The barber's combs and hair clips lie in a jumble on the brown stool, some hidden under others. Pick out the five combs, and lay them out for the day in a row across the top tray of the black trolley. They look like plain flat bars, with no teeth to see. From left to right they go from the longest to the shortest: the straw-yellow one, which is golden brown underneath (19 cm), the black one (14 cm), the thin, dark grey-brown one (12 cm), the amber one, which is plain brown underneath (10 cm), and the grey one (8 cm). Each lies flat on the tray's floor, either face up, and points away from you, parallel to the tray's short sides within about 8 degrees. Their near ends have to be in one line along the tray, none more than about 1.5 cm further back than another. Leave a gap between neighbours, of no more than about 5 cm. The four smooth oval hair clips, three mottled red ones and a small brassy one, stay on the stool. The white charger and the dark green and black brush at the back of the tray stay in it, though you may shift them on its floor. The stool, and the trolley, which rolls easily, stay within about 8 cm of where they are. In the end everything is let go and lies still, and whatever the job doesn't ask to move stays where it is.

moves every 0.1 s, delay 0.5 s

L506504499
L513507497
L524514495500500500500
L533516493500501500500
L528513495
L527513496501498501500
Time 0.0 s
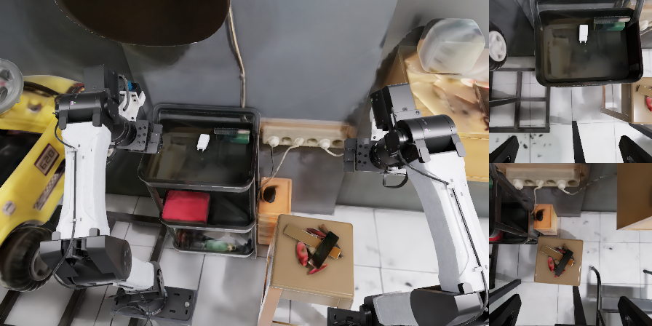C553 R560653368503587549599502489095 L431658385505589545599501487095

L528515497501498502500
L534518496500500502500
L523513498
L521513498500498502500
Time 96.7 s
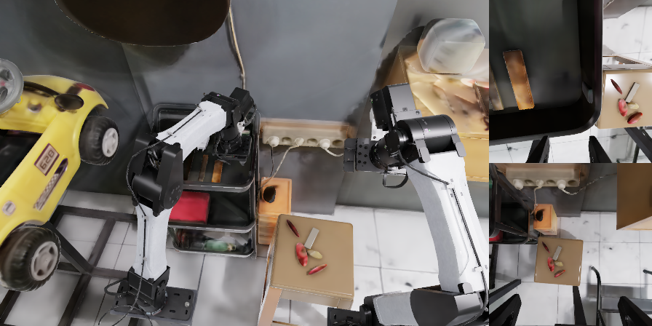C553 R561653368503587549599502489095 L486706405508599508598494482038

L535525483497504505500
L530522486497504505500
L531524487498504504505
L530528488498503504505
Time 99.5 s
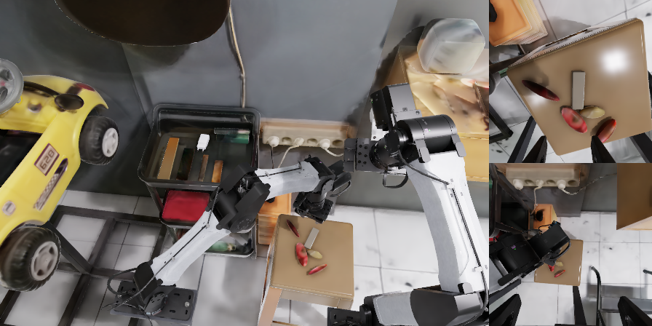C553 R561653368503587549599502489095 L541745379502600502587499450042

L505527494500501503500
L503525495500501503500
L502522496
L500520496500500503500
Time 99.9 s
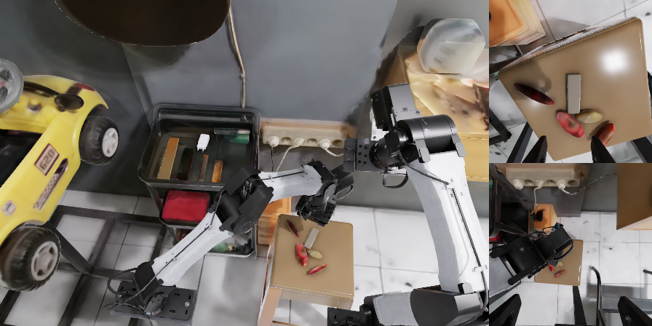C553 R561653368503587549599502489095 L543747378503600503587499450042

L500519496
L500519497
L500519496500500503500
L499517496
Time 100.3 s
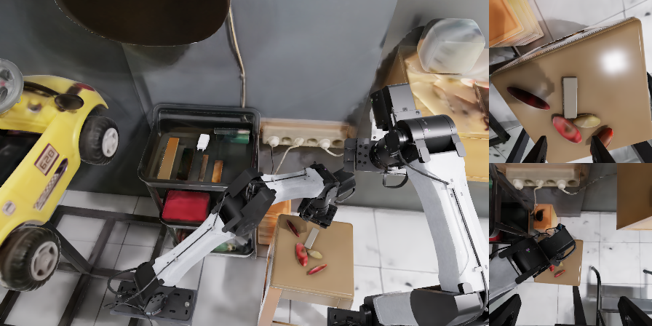C553 R561653368503587549599502489095 L545749378503600503586499450042

L498511497
L500503500
L501498502
L501498502
L500498501
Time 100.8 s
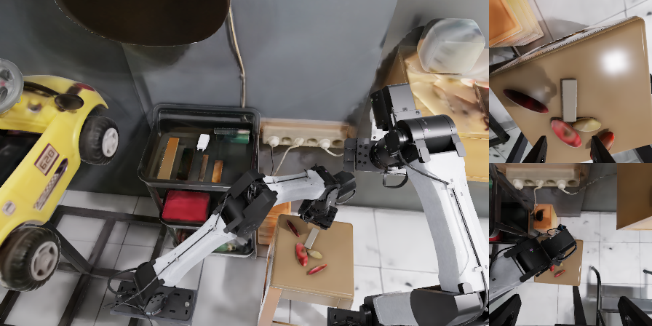C553 R561653368503587549599502489095 L545752377502600503586500450042

hold
hold
L500504501
L500510501
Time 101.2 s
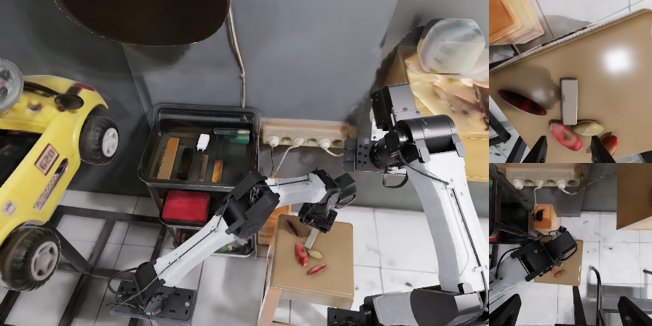C553 R561653368503587549599502489095 L545754377500600503586501450042

L499523500
L498535500
L496542499
L494544498
L494537498
L496529498
L497520499
L498515500
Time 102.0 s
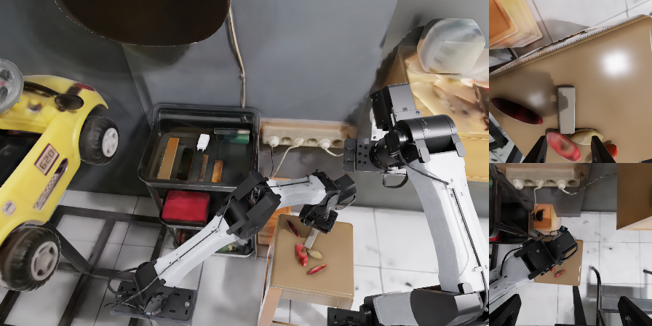C553 R561653368503587549599502489095 L546759378502600504586500450042

L497512499
L496510498
L496508498
L496506499
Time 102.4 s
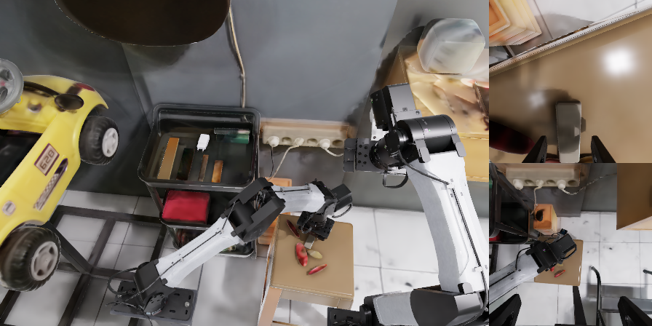C553 R561653368503587549599502489095 L545769377501600503586501450042

L496506498
L496506498
L496506498
L496505499
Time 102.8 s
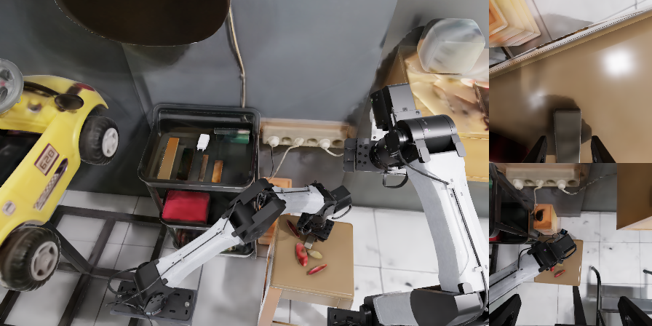C553 R561653368503587549599502489095 L546770377501600503586500450042

L497503499499500501464
L498502499500500501464
L499501500500500500482
L499500500500500500487
L499500500500500500487
L499500499500500500487
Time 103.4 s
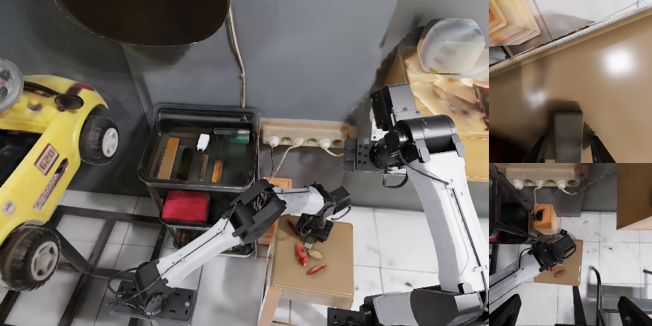C553 R561653368503587549599502489095 L545772377501600503586501450034

L499497499
L498494500
L498486500
L499478500
L499465499
L498452500
L497435502
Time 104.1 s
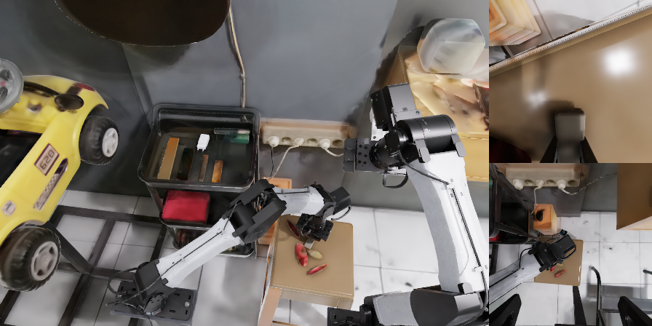C553 R561653368503587549599502489095 L545772377501600503586501450020

L499421505501500497490
L499417505502501497490
L495421504501501497490
L491438502
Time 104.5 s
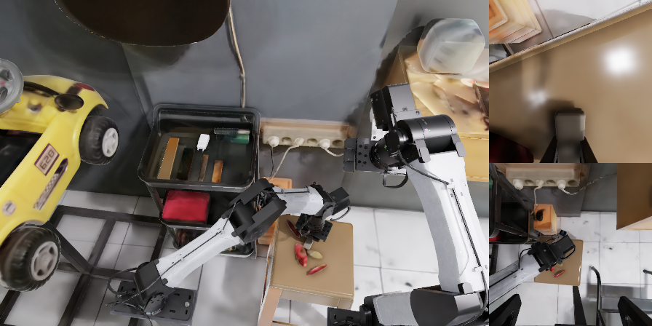C553 R561653368503587549599502489095 L543771376499600502586502450020

L489453501
L491469500
L495477499
L498480500
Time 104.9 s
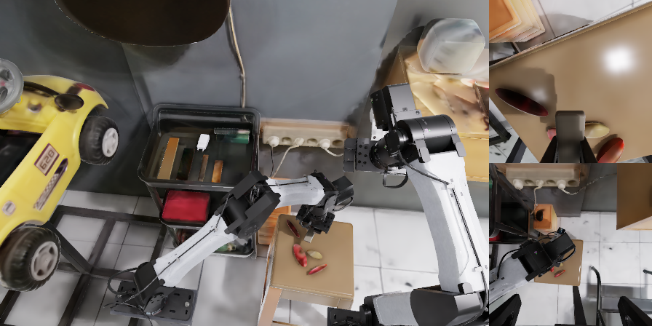C553 R561653368503587549599502489095 L543754376500600503586501450020

L500479501
L501479502
L501479502
L502480502
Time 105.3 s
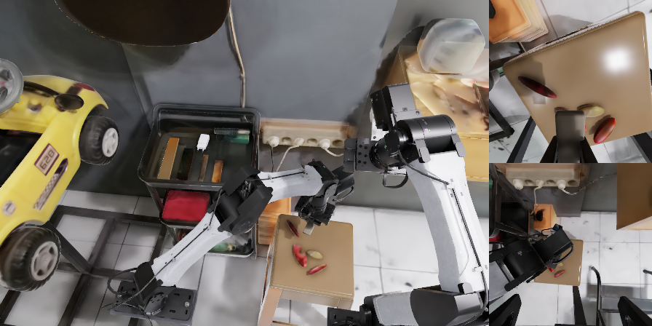C553 R561653368503587549599502489095 L541745376500600503587501450020

L502484502
L502491501
hold
L500503499
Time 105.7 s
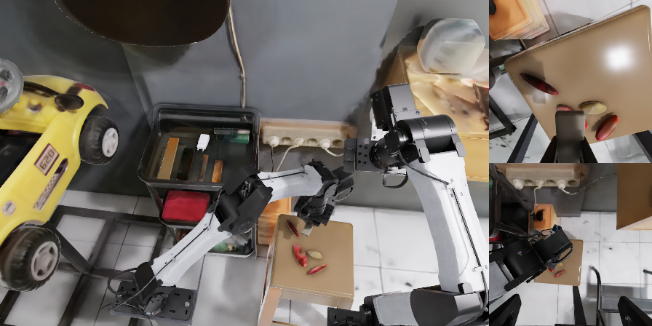C553 R561653368503587549599502489095 L540744376499600502586502450020

L501503499
L501503500
L501503500
L501503500
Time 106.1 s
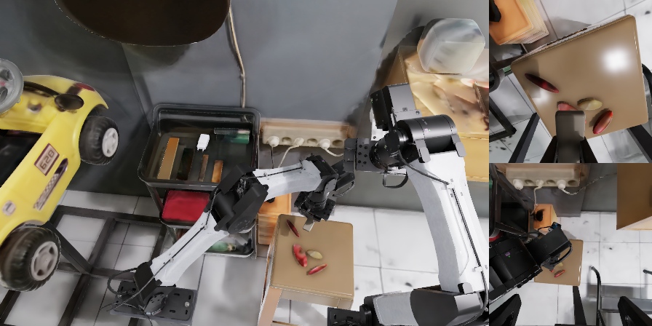C553 R561653368503587549599502489095 L541739377501600503586501449020

L501503500
L501503500
L501503500
L501503500
L501502500
L500502500
L500503500
L500503500
L500503500
L500503500
L494498503
L489492506
L475479514500497501490
L463466520500494501490
L455449526501491500490
L452436529502489498490
L450434529503489498490
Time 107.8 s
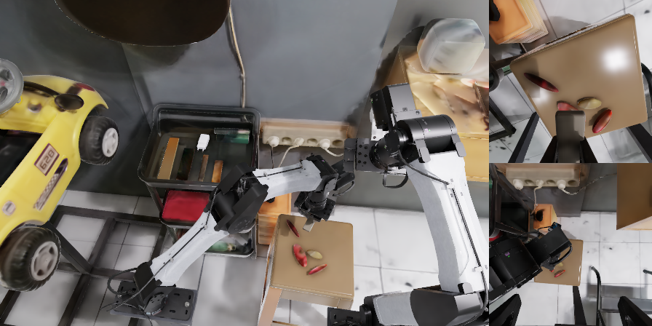C553 R561653368503587549599502489095 L541739377501600503586500449020

L446440525502489499490
L449454519500491501490
L452464514499492502490
L457470512499493503490
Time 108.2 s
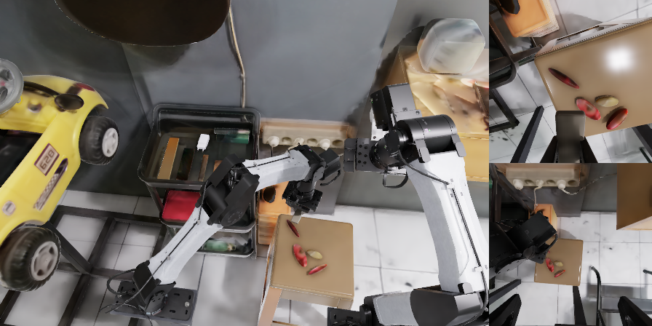C553 R561653368503587549599502489095 L530734384499600501590502456020

L469476505499496502490
L468475507500496501490
L466472511502496500490
L461469515502494500490
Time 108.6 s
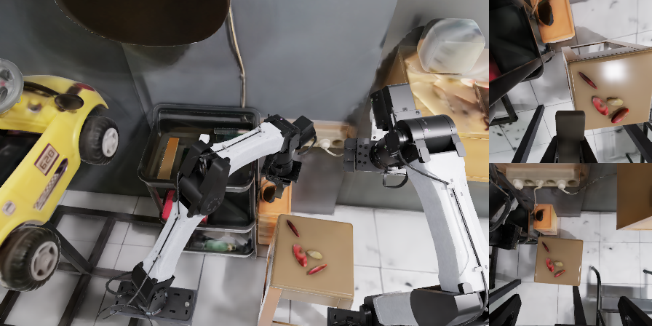C553 R561653368503587549599502489095 L516718395502600504595500469020

L468473512502495500490
L467480512502495500490
L467486513502496500490
L462487516502495500490
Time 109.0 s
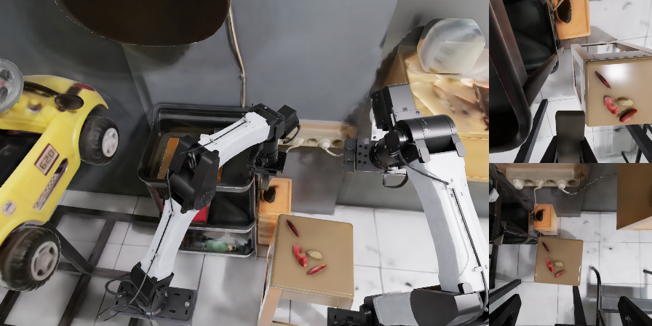C553 R561653368503587549599502489095 L506714399499600502597501476020

L469488511502496500490
L471499511503497500490
L476510509503499500490
L477517510503500499490
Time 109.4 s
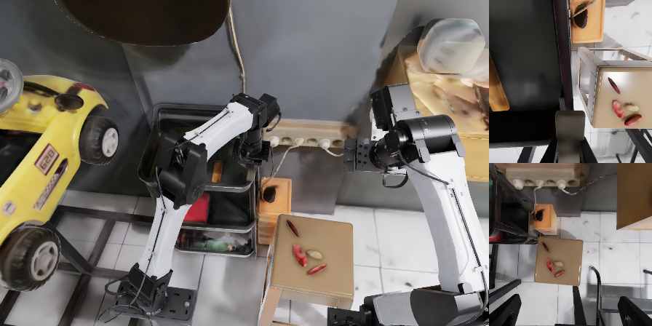C553 R561653368503587549599502489095 L495711405499600501599502484020

L484520511504500499490
L489520512505500498490
L494520509505501498490
L498515506504502499490
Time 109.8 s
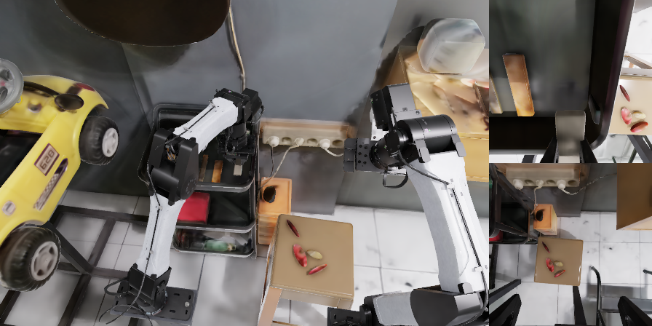C553 R561653368503587549599502489095 L485713409498600500600502491020

L500513504503502499490
L500512504503501499490
L499515501
L498515500
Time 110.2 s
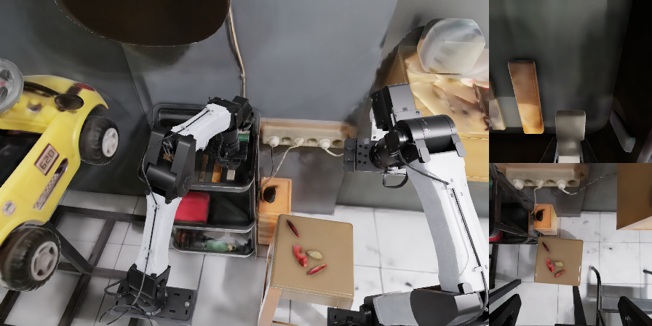C553 R561653368503587549599502489095 L479721411498600500600502492020

L498514499
L498511499
L497512498
L497513498
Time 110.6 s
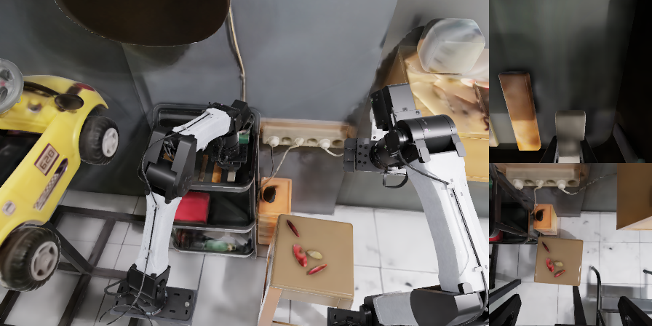C553 R561653368503587549599502489095 L480725412499600503600501490020

L497514497
L496512497
L496509497
L497506497
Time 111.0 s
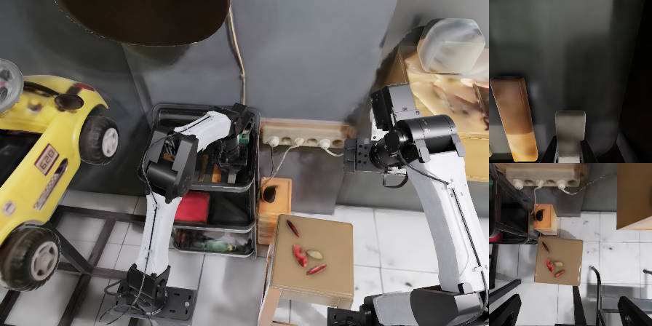C553 R561653368503587549599502489095 L480727413500600504600501490020

L496505497
L496505496
L497504497
L498502498
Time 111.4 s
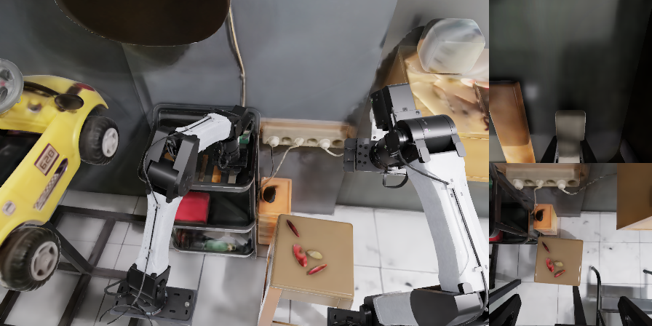C553 R561653368503587549599502489095 L480730413500600504600501490020

hold
hold
hold
hold
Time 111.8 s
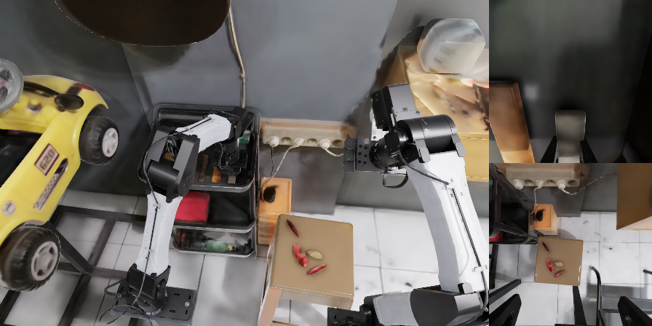C553 R561653368503587549599502489095 L480731412499600503600501490020

hold
L499499500500500501515
L500499500500500501515
L500499501500500501513
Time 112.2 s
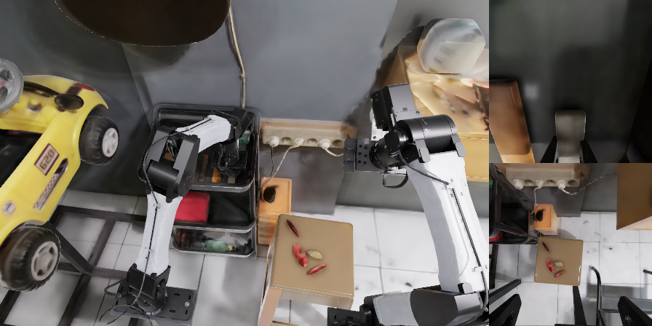C553 R561653368503587549599502489095 L479731412499600503599501490020

hold
hold
hold
L501494501
L501490501
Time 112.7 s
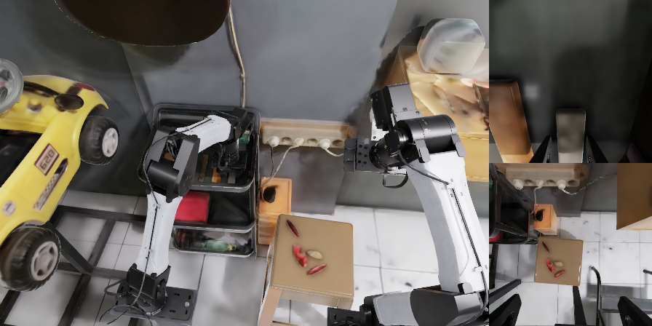C553 R561653368503587549599502489095 L479731412499600503599501490034

L500478500
L500469499
L499453498504500499500
L498440497508500499500
L491429494514500498500
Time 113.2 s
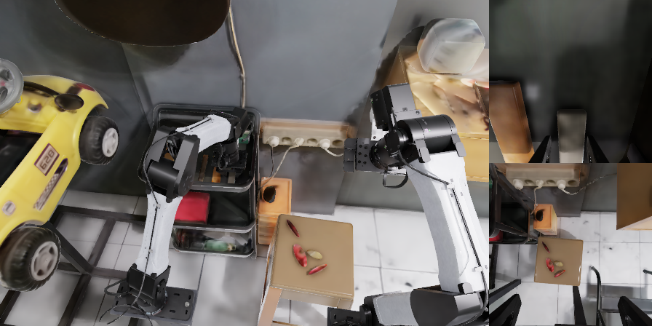C553 R561653368503587549599502489095 L479731412499600504599502490034

L486419495520500497500
L477423493523500497500
L472433491523501498500
L471450494520501499500
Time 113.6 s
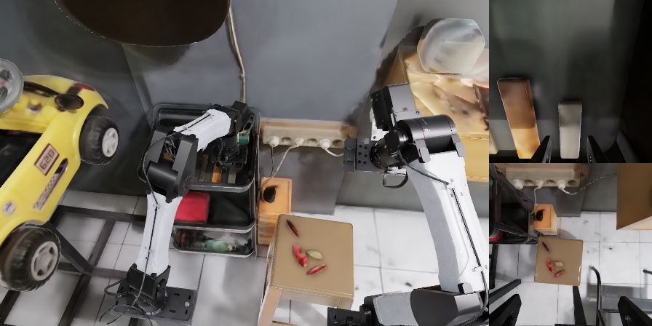C553 R561653368503587549599502489095 L479725413498600504599502490034

L472460498517500499500
L480471502512500499500
L486478502509501499500
L493485502506501499500
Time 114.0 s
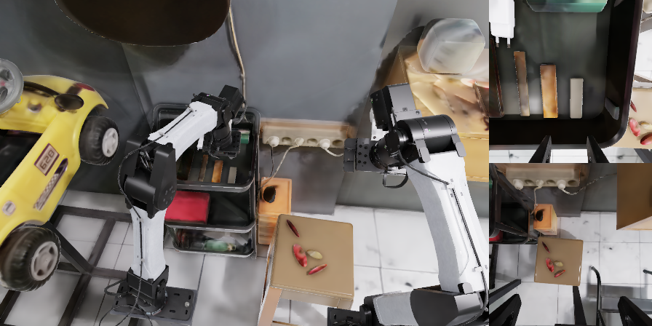C553 R561653368503587549599502489095 L475703410501598522599501490034

L497489501505501499500
L499491501504501499500
L499491501504501499500
L499491501504500499500
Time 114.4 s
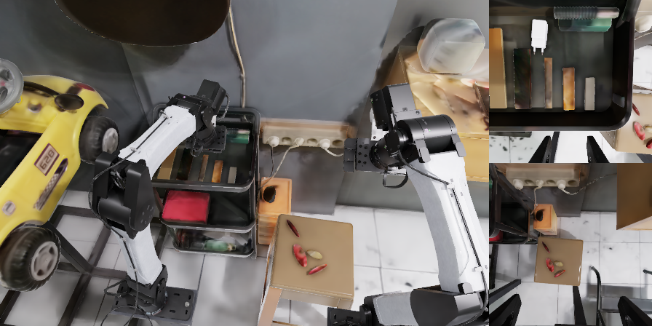C553 R561653368503587549599502489095 L467692409501594534600502491034

L499491501504500499500
L499491501504500499500
L500493501503500499500
L500497501
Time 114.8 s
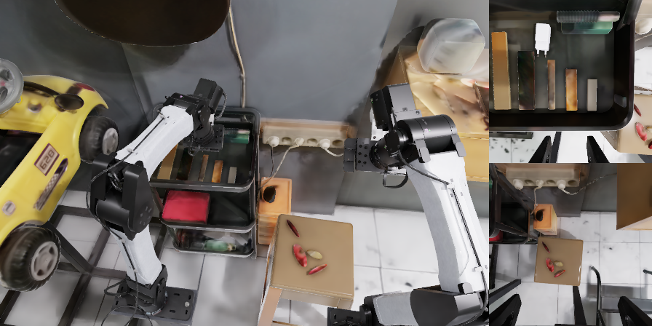C553 R561653368503587549599502489095 L466691409501594535599503490034

hold
L500502500
hold
hold
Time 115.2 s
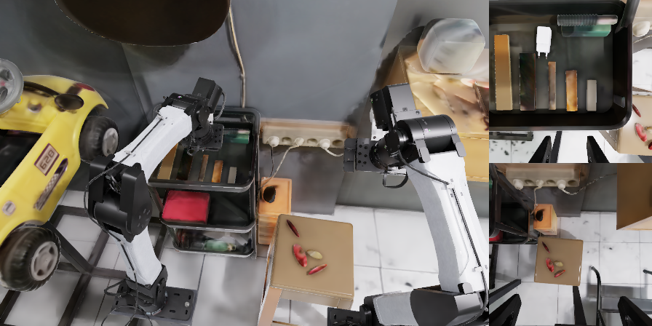C553 R561653368503587549599502489095 L466689409501593538599503490034

hold
hold
hold
hold
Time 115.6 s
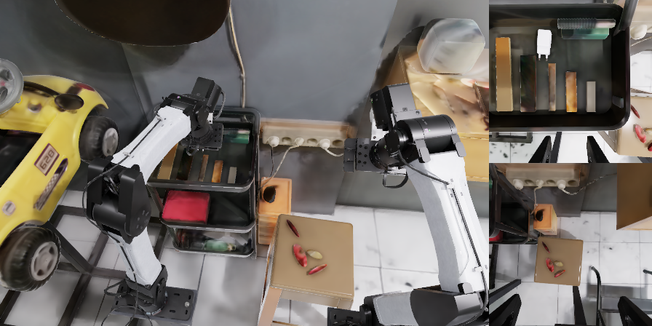C553 R561653368503587549599502489095 L466688409502592539599502490034

hold
hold
hold
hold
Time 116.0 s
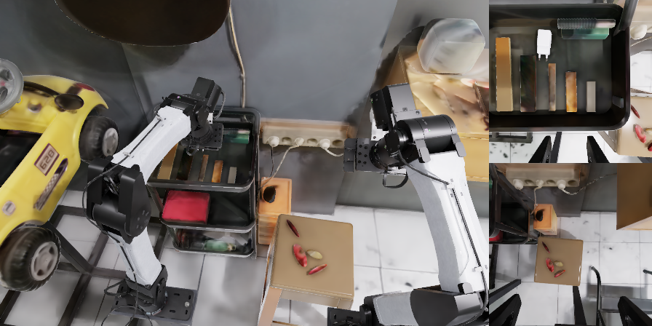C553 R561653368503587549599502489095 L466688409502592539599502490034

hold
hold
hold
hold
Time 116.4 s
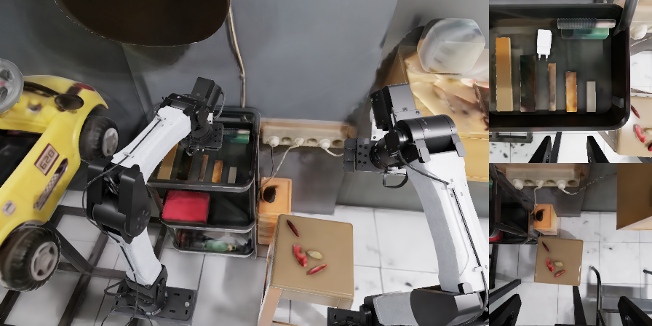C553 R561653368503587549599502489095 L466688409502592539599502490034

done
